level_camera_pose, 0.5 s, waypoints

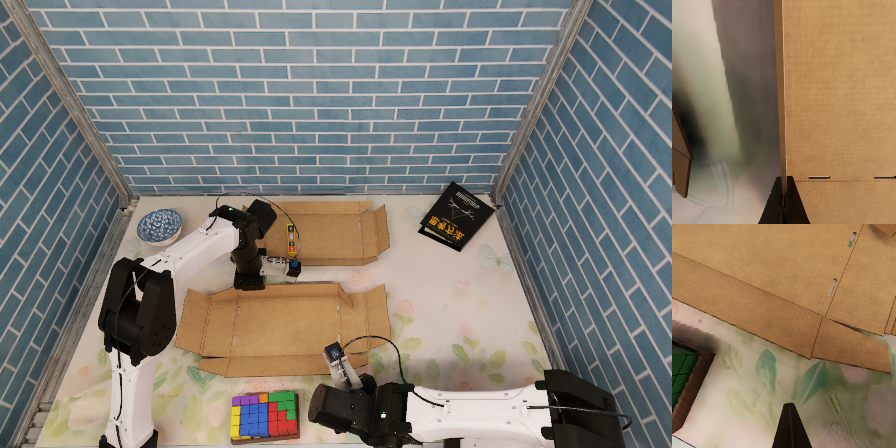R 16 827 248, -25 81 53, 89 -1 45, 0. L -188 835 495, 3 100 1, 3 1 -100, 3. Camera 895, 0 77 64, 100 0 0
R504707312475581553589499545000 L453709374503600501503501400003

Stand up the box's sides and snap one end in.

R503718321476576561593499537000 L450715371498600495503495400000
